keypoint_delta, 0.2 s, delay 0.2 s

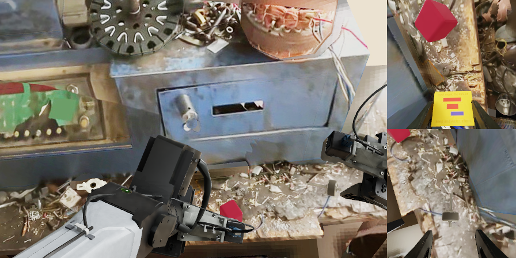R 222 652 358, -49 82 30, 29 -17 94, 54. L -68 653 301, 7 90 44, -21 44 -87, 46. Camera 712, -5 81 58, 100 6 0

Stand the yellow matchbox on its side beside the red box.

R497502500496497503491498495 L585493540410480513469517481
